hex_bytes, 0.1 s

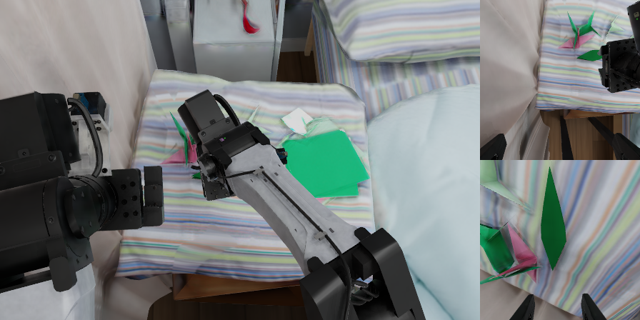R -43 700 313, -15 94 31, 18 33 -93, 43. L -156 490 193, -1 89 46, 100 -2 5, 95. Camera 793, 0 90 44, 100 0 0

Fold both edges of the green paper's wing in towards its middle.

7FD8038087F87FA8008B9800800800800800800000
